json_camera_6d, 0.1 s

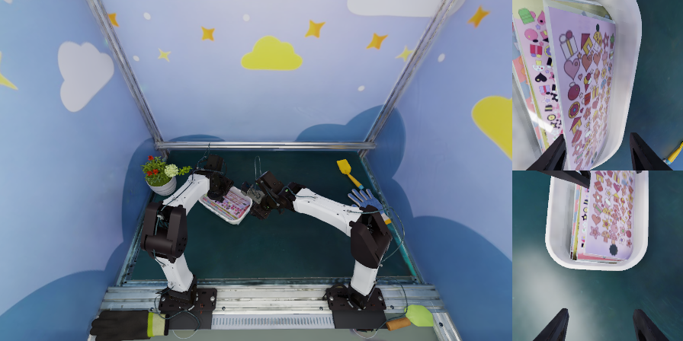R 0 152 861, -45 32 83, 53 -66 54, 60. L -133 97 941, 22 32 92, 50 -85 18, 58. Camera 893, 1 -64 -77
{"right": {"position": [0.000, 0.152, 0.861], "rotation": [-0.719, -0.683, -0.126, 0.528, -0.655, 0.541], "gripper": 0.060}, "left": {"position": [-0.133, 0.097, 0.941], "rotation": [-0.837, -0.420, 0.349, 0.499, -0.848, 0.177], "gripper": 0.058}}

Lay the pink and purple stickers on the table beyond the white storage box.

{"right": {"position": [0.000, 0.152, 0.861], "rotation": [-0.719, -0.683, -0.126, 0.528, -0.655, 0.541], "gripper": 0.060}, "left": {"position": [-0.134, 0.100, 0.939], "rotation": [-0.837, -0.422, 0.349, 0.470, -0.880, 0.062], "gripper": 0.050}}
